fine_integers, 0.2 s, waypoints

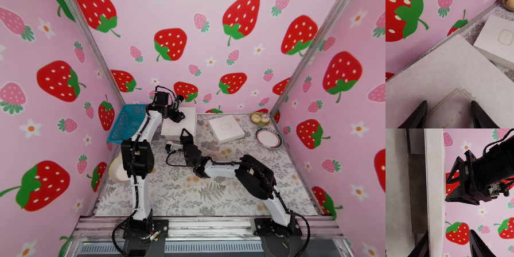R 421 131 187, 98 21 2, -3 2 100, 47. L 564 163 190, 55 -49 -67, -68 -73 -2, 56. Camera -51 89 798, 64 -1 -77, -1 -100 0
42082,13125,18656,10656,13547,13566,4711,56437,16254,19016,24595,-9741,10980,5635

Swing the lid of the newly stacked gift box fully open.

41751,12744,20990,10656,13542,13574,5268,56184,16251,18045,24787,-9691,10504,5680
